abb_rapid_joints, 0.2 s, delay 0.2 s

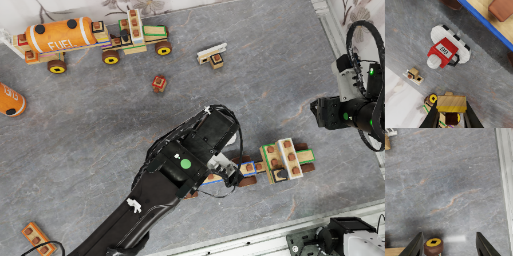R joints -11 72 55 -43 -4 -6, 310 -353 155, 50 -3 -87, -6 -100 0, 65. L joints -54 110 91 -47 -12 93, 302 -42 136, 41 -20 -89, -51 77 -40, 30. Camera 162 7 759, 26 -6 -96, -22 -98 0
T_ROB_R: MoveAbsJ [-11.0,72.2,55.2,-42.8,-3.7,-6.2], vmax, fine, tool0;
T_ROB_R: g_MoveTo 64.9;
T_ROB_L: MoveAbsJ [-54.2,109.7,90.9,-46.8,-11.7,93.0], vmax, fine, tool0;
T_ROB_L: g_MoveTo 30.4;

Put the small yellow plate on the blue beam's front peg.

T_ROB_R: g_MoveTo 65.2;
T_ROB_L: MoveAbsJ [-64.9,117.5,105.6,-61.9,-21.1,102.9], vmax, fine, tool0;
T_ROB_L: g_MoveTo 0.0;
